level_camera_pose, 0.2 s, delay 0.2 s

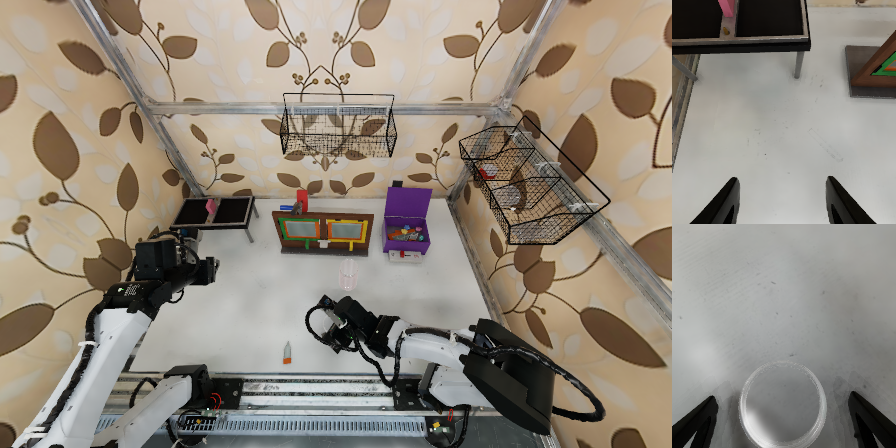R -8 777 236, -51 78 36, 58 0 82, 94. L -370 602 344, 1 72 70, 100 0 -1, 59. Camera 801, 0 78 63, 100 0 0
R498694309449578536558500582094 L407651336501572570600500499059

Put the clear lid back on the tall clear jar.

R497696309448578535556501583089 L407651336501572570600500499060
